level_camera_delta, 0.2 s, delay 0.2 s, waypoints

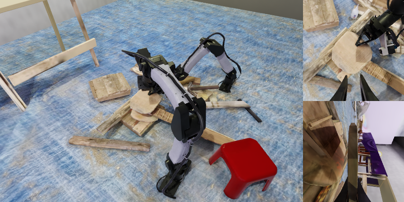R -8 705 766, -67 16 -72, -12 -99 -10, 8. L -18 578 671, -5 87 49, 99 -1 12, 21. Camera 844, 0 70 71, 100 0 0

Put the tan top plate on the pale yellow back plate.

R496528495502496499492 L500500500500500500501
